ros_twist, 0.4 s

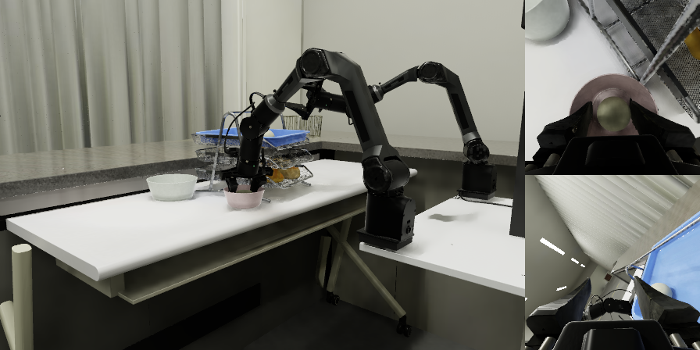R 460 39 317, 53 83 16, 52 -16 -84, 65. L 452 269 35, 38 -13 -92, -34 -94 -1, 62. Camera -384 1097 301, 66 -73 -18, -74 -68 0

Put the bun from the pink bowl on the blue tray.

right_twist: {linear: {x: -0.001, y: -0.006, z: 0.006}, angular: {x: 0.20, y: 0.04, z: 0.12}}
right_gripper: {position: 0.066}
left_twist: {linear: {x: -0.001, y: 0.000, z: -0.004}, angular: {x: 0.00, y: 0.01, z: 0.00}}
left_gripper: {position: 0.062}
